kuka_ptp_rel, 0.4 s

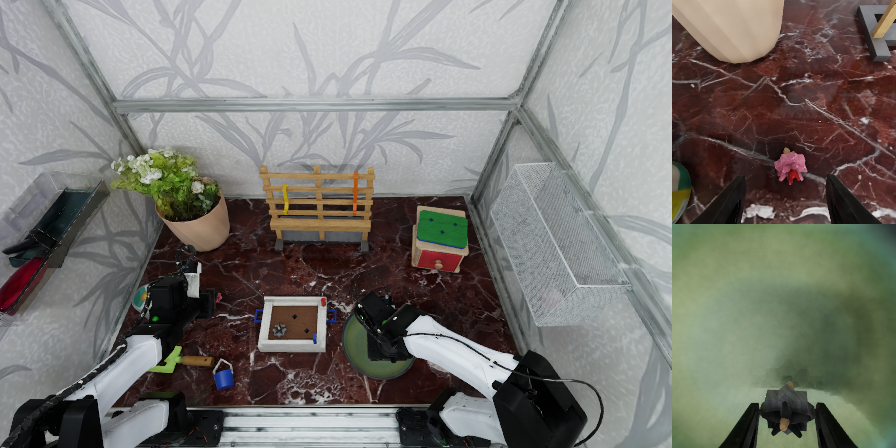R joints 42 72 37 -50 6 41, 166 -184 53, 17 -1 -99, 0 -100 1, 37. L joints 1 63 21 1 0 0, 307 305 87, 76 0 -66, 0 -100 -1, 56. Camera -111 -71 898, 63 1 -78, 0 -100 -1

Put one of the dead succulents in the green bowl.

R: PTP_REL {A1 0.00, A2 -0.06, A3 0.02, A4 -0.14, A5 0.06, A6 0.40}
R: GRIP(0.0)
L: GRIP(55.8)
